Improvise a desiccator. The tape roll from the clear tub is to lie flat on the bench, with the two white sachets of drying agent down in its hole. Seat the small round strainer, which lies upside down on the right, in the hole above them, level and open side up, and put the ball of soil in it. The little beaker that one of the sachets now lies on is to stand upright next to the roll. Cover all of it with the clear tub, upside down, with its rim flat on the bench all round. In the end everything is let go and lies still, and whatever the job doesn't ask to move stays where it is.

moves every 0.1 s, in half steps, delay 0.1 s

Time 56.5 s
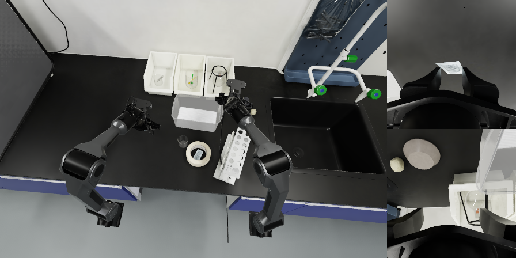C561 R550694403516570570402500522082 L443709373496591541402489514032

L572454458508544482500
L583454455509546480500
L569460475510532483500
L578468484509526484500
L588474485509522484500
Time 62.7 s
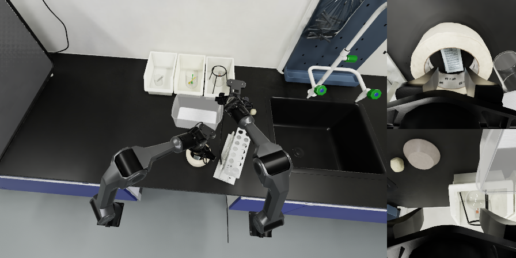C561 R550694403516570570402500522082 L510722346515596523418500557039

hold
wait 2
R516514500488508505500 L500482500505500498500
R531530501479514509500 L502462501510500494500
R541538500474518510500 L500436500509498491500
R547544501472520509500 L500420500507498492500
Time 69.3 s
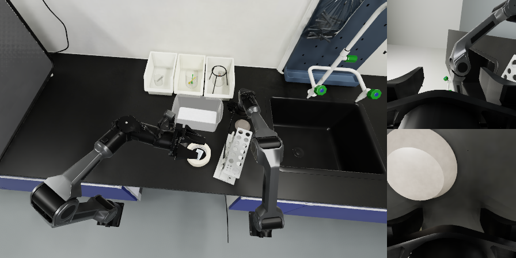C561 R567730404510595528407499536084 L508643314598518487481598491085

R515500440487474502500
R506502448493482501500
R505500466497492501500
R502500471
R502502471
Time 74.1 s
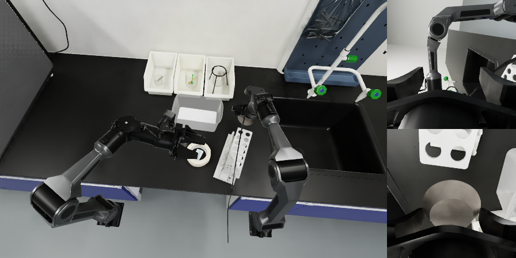C561 R564695380504592538402496522080 L507643314598518487481598491085

R469396469558488507500
R471406482556490506500
R466410483559490510500
R460408482561488514500
R471416495554490510500
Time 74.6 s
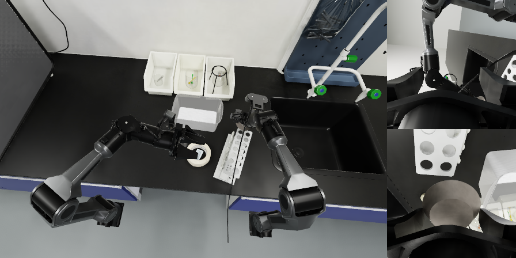C561 R558686369497582557402486516080 L507643314598518487481598491085

R467410493555488512500
R459406486559486517500
R467414498552488513500
R463408496556488515500
R458404488560488520500
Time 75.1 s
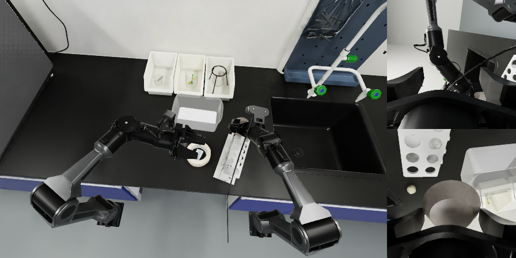C561 R553681359487568572403475506080 L507643314598518487481598491085

R452398475564484524500
R449392472568482526500
R448388471568480526500
R447386468568480529500
R448384466568480531500
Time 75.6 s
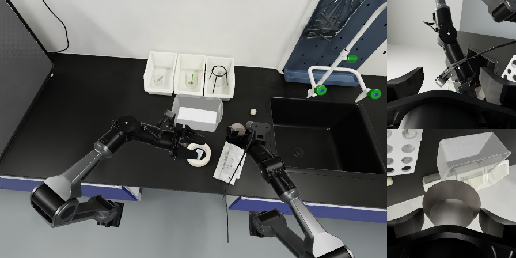C561 R544674348472545585408461490080 L507643314598518487481598491085

R450384463566480534500
R449382460563478535500
R451380457562476537500
R451380452559474538500
R450380447558472539500
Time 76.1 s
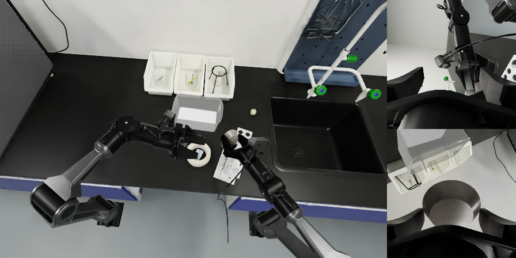C561 R536667338454516587420449468080 L507643314598518487481598491085

R450382447555472537500
R456388452549476535500
R463394459544480532500
R478404474538488526500
R484410480536490522500
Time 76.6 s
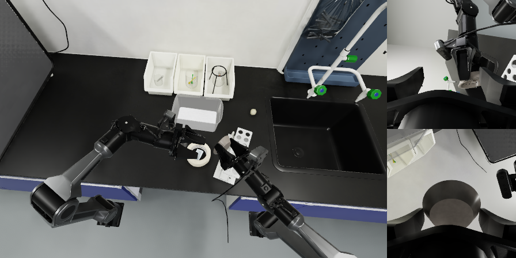C561 R527659328440493580437443447080 L507643314598518487481598491085

R486412481534490521500
R487414479531490522500
R485416478532490520500
R487418479533492519500
R487420482530492519500
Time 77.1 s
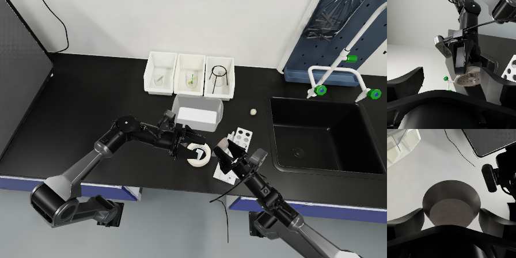C561 R525656324436484575445442440080 L507643314598518487481598491085

R489420482530492519500
R489422482529494518500
R492426486528496516500
R493432492525498512500
R497434496524500514500
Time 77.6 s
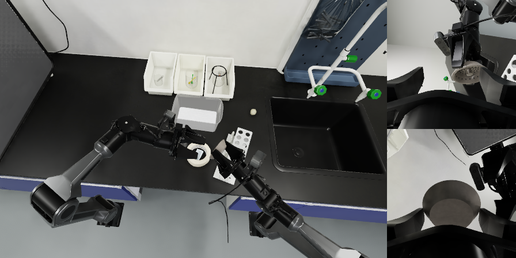C561 R523654321433479571450442436080 L507643314598518487481598491085

R499434497523500513500
R499434497523500513500
R498434499523500513500
R499436497523500513500
R502446497519500511500
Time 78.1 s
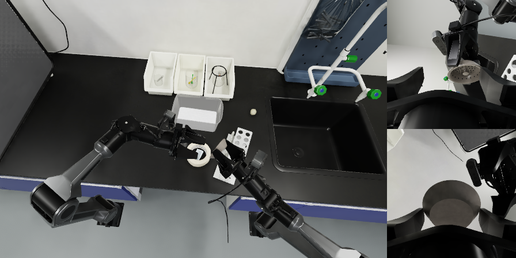C561 R523650321434474570452443434080 L507643314598518487481598491085

R502466497513500505500
R501484498508500502500
R498494499
hold
hold
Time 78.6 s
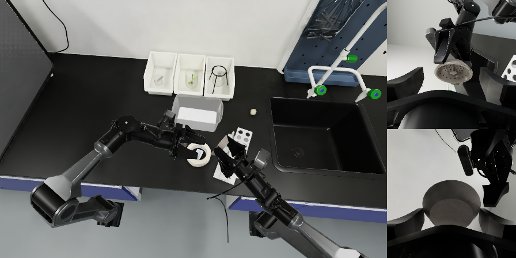C561 R523644320435466568453447429080 L507643314598518487481598491085

hold
L523508497501502503500
L544514495502504505500
L560518499503504506500
L562524507502502508500
L546522512502500505500
